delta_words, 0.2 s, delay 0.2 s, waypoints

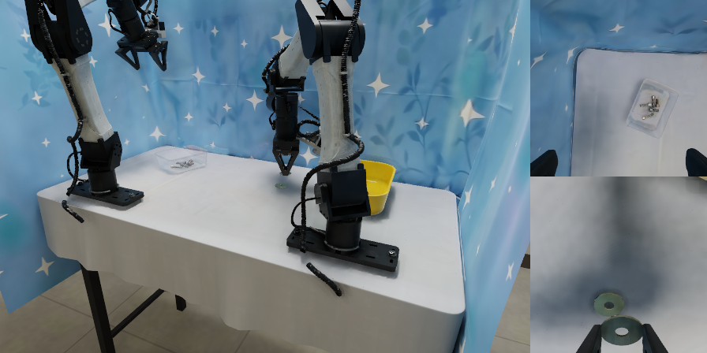R 57 316 852, 1 100 -6, -10 -6 -99, 31. L -341 63 1049, 17 89 42, 92 0 -38, 94. Camera 370, 0 37 93, 100 0 0

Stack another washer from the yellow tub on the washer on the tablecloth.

R left 7 down 6 away 10 tipaway 3 tipleft 1 close 5 L right 0 open 1
